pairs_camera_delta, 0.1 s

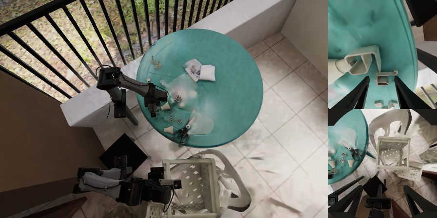R 2 337 804, 44 19 88, 10 96 -26, 92. L -78 -34 1213, 0 27 96, -99 11 -3, 55. Camera 1180, 0 -28 -96

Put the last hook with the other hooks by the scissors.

R: position x=+0 y=+0 z=+0 rotation rx=+0.0 ry=+0.0 rz=+0.0 | L: position x=+0 y=+0 z=+0 rotation rx=+0.0 ry=+0.1 rz=+0.0 grip=+1
